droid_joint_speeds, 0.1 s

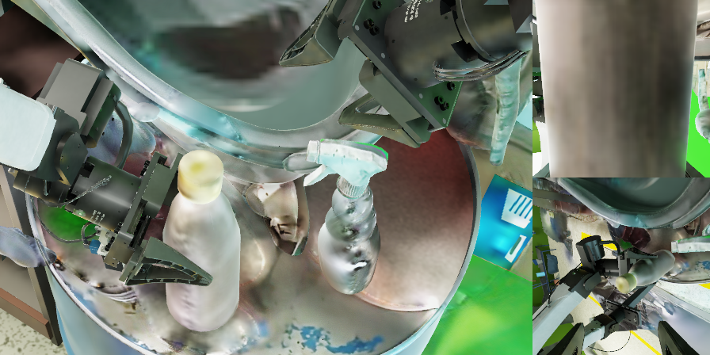R joints 18 90 104 -80 -31 34, 288 -46 355, 17 60 -79, -11 -78 -61, 66. L joints -9 104 45 -16 72 -107, 265 26 129, -7 -95 -30, 100 -7 -2, 75. Camera -116 -36 784, 58 3 -81, 18 -98 10

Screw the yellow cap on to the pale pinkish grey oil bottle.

[0.00, 0.00, 0.00, 0.00, 0.00, 0.00, 0.27, 0.00, 0.02, -0.01, 0.04, 0.00, -0.01, 0.62]
